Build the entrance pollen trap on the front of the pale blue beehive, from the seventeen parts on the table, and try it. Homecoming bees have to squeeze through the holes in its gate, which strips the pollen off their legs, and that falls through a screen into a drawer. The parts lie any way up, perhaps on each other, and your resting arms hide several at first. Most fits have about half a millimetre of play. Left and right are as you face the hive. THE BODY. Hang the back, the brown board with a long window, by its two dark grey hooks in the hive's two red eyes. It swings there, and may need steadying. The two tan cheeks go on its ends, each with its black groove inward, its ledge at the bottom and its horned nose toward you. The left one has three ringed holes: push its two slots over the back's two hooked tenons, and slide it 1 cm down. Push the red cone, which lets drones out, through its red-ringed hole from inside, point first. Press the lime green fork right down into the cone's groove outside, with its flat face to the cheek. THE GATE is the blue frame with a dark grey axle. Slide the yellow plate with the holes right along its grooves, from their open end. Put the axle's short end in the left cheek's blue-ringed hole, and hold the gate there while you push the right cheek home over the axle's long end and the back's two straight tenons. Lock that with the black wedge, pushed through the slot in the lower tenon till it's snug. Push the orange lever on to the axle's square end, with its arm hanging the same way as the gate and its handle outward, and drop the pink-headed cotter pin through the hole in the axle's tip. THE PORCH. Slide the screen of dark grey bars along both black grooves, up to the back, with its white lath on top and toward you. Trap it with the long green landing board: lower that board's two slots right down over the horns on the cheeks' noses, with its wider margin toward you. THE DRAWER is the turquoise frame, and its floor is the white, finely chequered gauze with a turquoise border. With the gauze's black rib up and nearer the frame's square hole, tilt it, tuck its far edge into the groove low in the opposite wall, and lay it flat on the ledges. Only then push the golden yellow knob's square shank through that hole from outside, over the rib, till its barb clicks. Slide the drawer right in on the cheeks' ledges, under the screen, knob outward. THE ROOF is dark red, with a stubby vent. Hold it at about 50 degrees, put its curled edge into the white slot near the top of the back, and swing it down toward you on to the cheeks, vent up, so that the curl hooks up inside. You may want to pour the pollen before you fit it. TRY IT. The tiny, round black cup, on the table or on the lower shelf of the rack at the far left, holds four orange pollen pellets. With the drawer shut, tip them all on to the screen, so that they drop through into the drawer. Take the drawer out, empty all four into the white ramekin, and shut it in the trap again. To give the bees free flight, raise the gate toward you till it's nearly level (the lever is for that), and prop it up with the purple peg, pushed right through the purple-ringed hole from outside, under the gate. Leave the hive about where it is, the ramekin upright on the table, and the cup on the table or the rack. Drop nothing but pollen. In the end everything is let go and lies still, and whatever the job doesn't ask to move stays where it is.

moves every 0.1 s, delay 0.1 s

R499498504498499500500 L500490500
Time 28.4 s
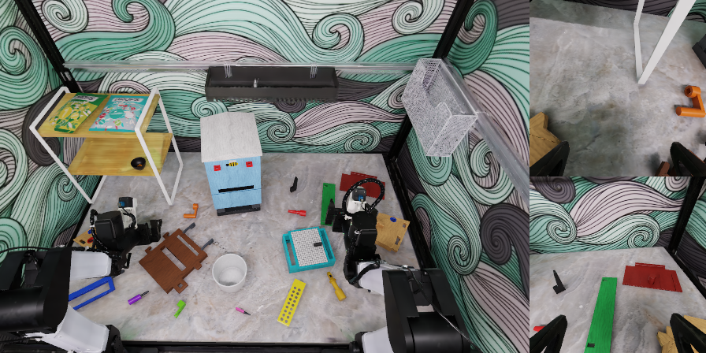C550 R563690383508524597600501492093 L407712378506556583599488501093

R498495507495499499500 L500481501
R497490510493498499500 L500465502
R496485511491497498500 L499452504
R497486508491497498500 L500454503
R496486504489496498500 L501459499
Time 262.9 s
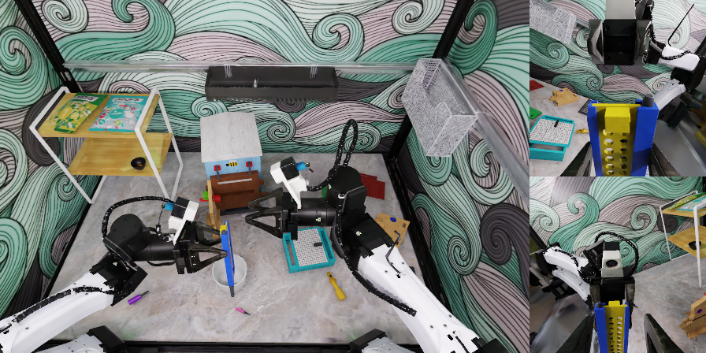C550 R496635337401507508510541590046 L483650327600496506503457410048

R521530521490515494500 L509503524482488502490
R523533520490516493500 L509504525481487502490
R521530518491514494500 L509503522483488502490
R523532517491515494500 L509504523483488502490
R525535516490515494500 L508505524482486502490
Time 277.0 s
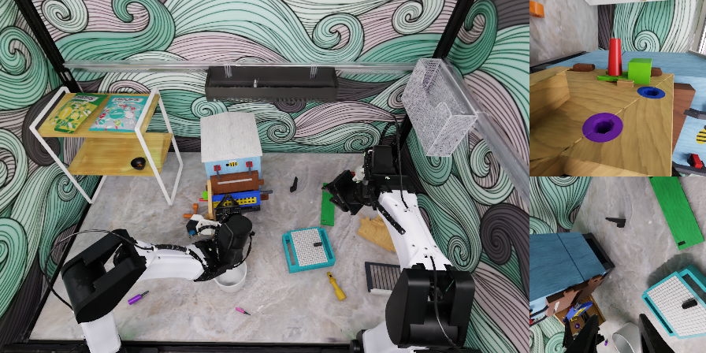C550 R546676379457575550554566447037 L474686380485519597498402519049

R530527508477525496500
R531528506477525496500
R532529504477525495500
R532530502477525495500
R532530500477525494500
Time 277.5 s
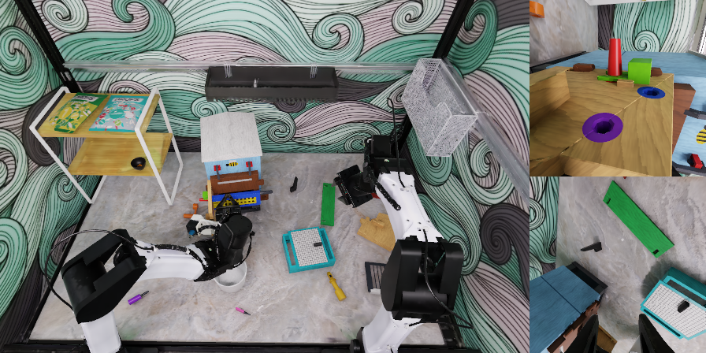C550 R554682386471586542537551422037 L474686380485519597498402519049

R532530498477525494500
R533530496477525493500
R534530494477525492500
R534531491477525491500
R534531489477525491500
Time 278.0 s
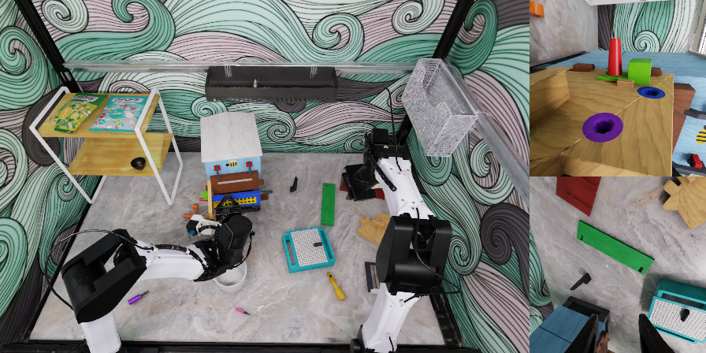C550 R564690390486595529512530405037 L474686380485519597498402519049

R535531487477525490500
R536530486477526489500
R536530484477526488500
R536530481477525487500
R536530479477525487500
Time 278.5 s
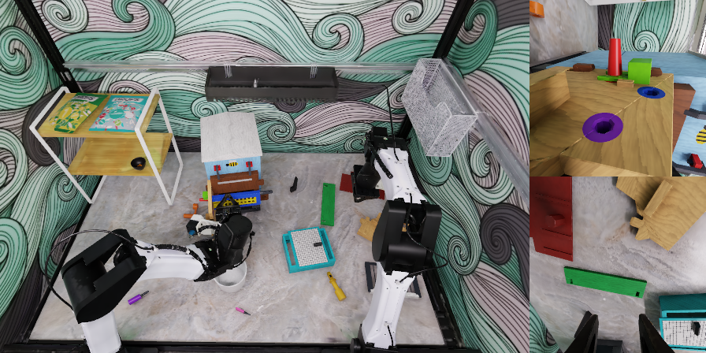C550 R575697392500599514486514402037 L474686380485519597498402519049

R536529477477525486500
R536528475477524485500
R535526474477523485500
R528520473480517487500
R525517473481515487500
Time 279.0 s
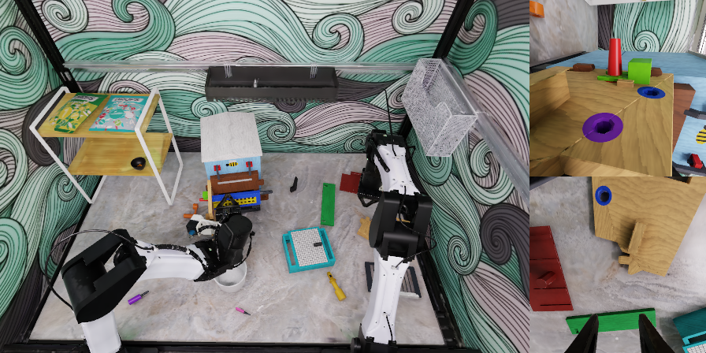C550 R584704392511599499463503407036 L474686380485519597498402519049

R522515472482513488500
R522514474483511488500
R520515474483510489500
R519514474484508490500
R518512475484507491500
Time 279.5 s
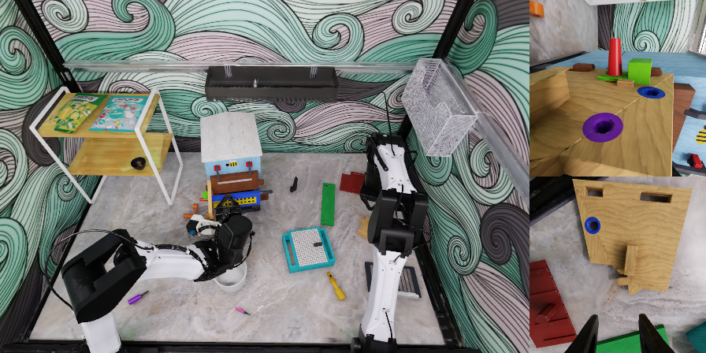C550 R588707391517598491451500413036 L474686380485519597498402519049

R517512474484507491500
R517512475484507491500
R516512474484505491500
R513510475485503493500
R511508476486502494500
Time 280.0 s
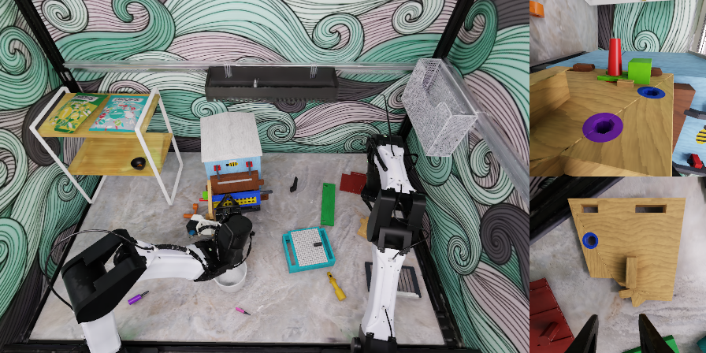C550 R591709390521597486445499416036 L474686380485519597498402519049

R510506477487501494500
R510507478487501495500
R509507478487500495500
R508506480488500496500
R505503484492500497500
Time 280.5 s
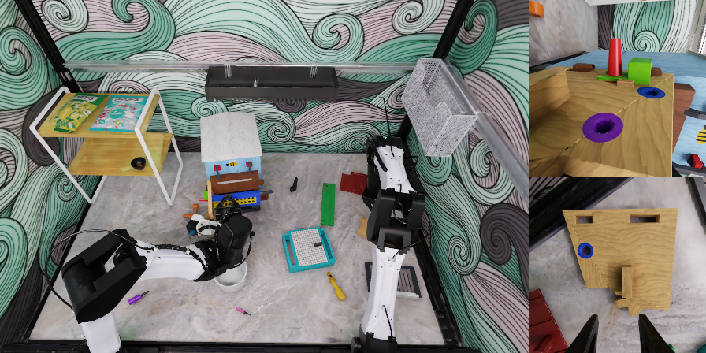C550 R593711386524595478444495417036 L474686380485519597498402519049

R503499490495500498500
R501499494
R500499496
hold
hold
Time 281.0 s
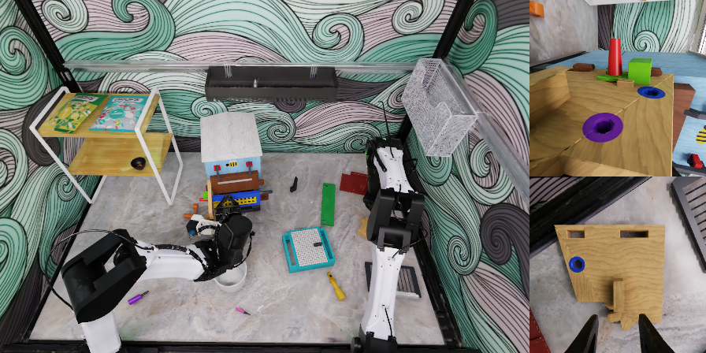C550 R593711384525593475444493417036 L474686380485519597498402519049

hold
R499499501
R499498501
R499498502
R499498502
R499498502
R499498502
R499498502
R501503501
R503509499
R505514498
R507513499
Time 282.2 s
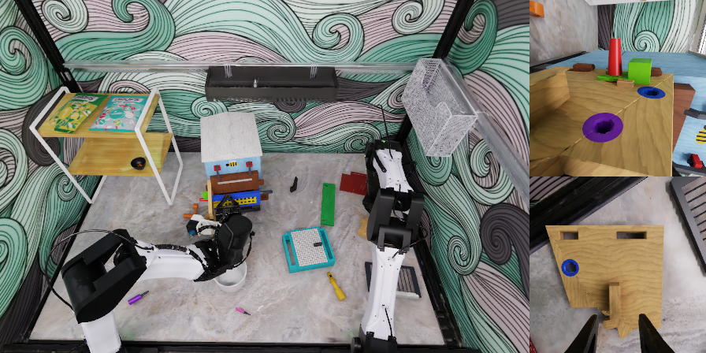C550 R594715382525593471444489418036 L474686380485519597498402519049

R506505504505500500500
R504499506506499499500
R502495507505499499500
R502496505504499500500
R503499504503499500500
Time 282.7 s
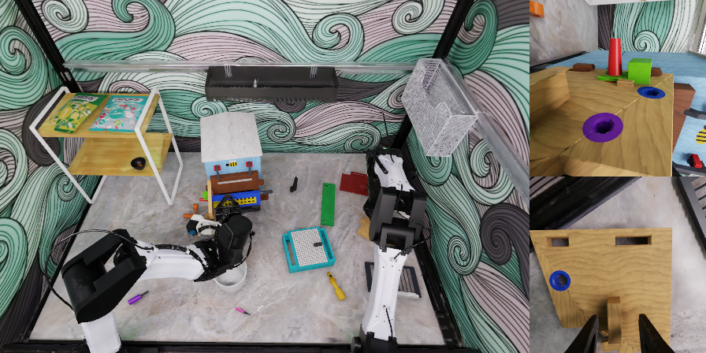C550 R595719382524593472443491418036 L474686380485519597498402519049

R503501502503499500500
R503503501
R503502501503498500500
R503499503503498500500
R503498504504498500500
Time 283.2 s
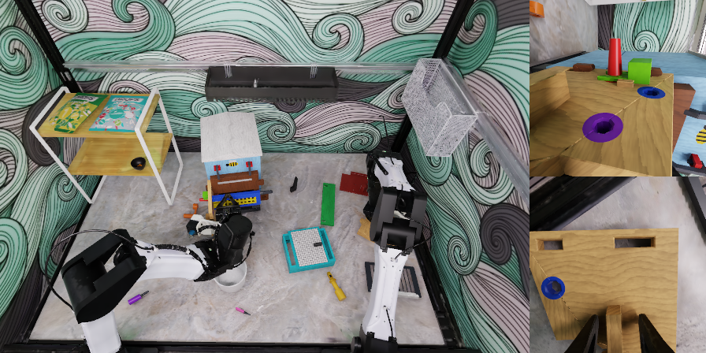C550 R596722381524593472443490419036 L474686380485519597498402519049

R503497504503498500500
R502496503503498500500
R502496503
R502496503
R502496503
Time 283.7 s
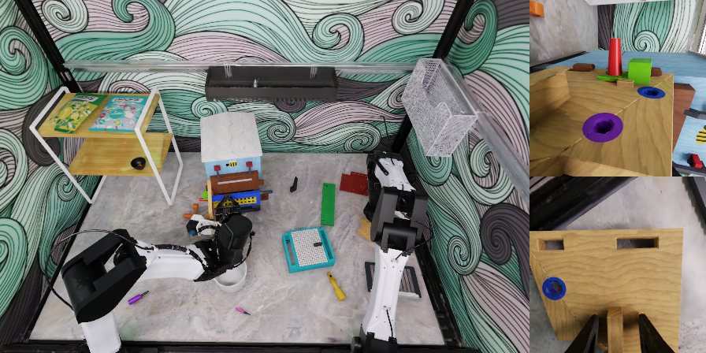C550 R596722381524593473443491418036 L474686380485519597498402519049

R502496503
R501496503
R500496502
R500497501
hold
